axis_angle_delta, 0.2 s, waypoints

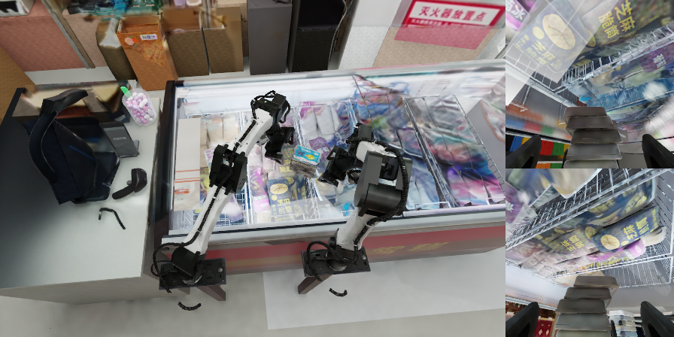R 323 -260 36, 29 39 -87, -87 49 -6, 93. L 405 -123 44, -16 -40 -90, 86 -50 7, 93. Camera -165 35 956, 49 -3 -87, -8 -100 -2

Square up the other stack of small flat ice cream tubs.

right gripper: 9.4
left position: -0.2 0.0 -0.1; rotation: 0.87 0.42 -0.26 0.3; gripper: 9.4
